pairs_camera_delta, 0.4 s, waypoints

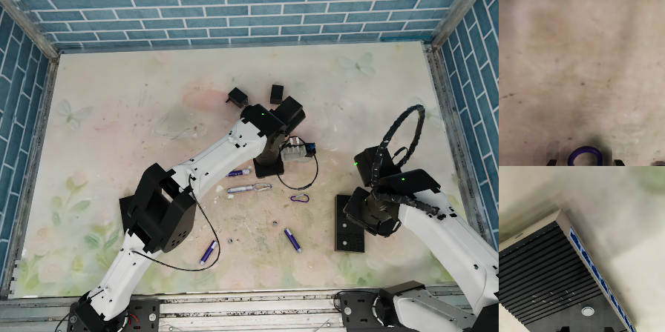R 256 124 774, 1 35 94, 84 51 -20, 20. L 50 3 862, 11 34 94, 14 93 -35, 32. Camera 828, -2 -34 -94

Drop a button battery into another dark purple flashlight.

R: position x=+0 y=+0 z=+0 rotation rx=+0.0 ry=+0.1 rz=+0.0 grip=+1 | L: position x=-38 y=+31 z=-59 rotation rx=+1.5 ry=-2.6 rz=-12.8 grip=+3
